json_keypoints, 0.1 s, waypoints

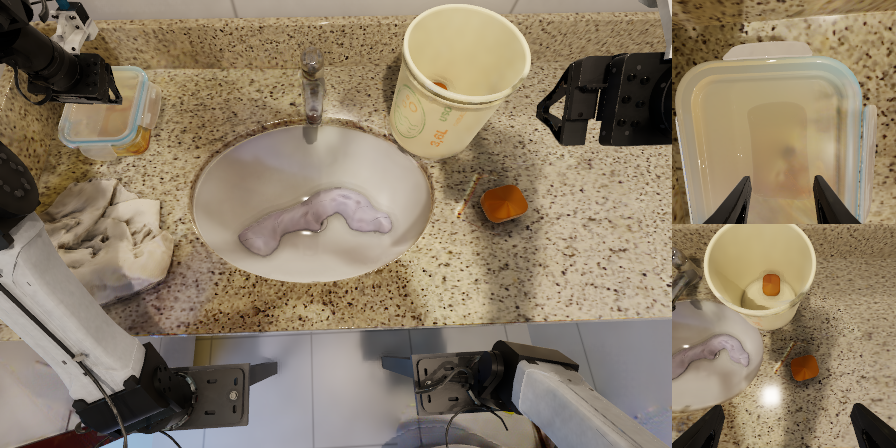R 265 -266 300, 58 -1 -81, -1 -100 1, 91. L 488 383 83, 30 1 -95, -6 -100 -3, 47. Camera 54 3 564, 35 -4 -94, -5 -100 2
{"right": {"points": [195.6, -265.4, 398.1, 265.5, -211.1, 300.0, 264.8, -321.6, 300.6]}, "left": {"points": [452.5, 381.7, 197.4, 486.6, 349.4, 82.0, 490.4, 416.6, 84.0]}}

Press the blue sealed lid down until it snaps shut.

{"right": {"points": [196.3, -264.8, 398.3, 265.5, -210.3, 299.7, 265.1, -321.2, 300.6]}, "left": {"points": [456.6, 387.9, 221.0, 476.2, 353.4, 102.8, 478.5, 421.2, 102.9]}}
